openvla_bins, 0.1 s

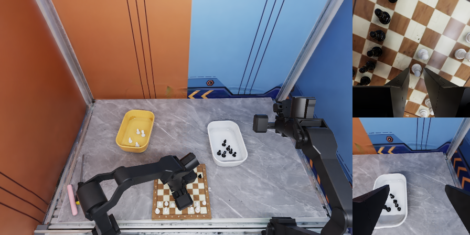R 362 9 752, 0 -19 98, 100 2 0, 86. L 7 310 842, 12 60 79, 41 69 -59, 21. Camera 878, 0 -65 -76

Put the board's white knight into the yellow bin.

128 128 128 128 128 128 255 128 125 124 128 128 128 61
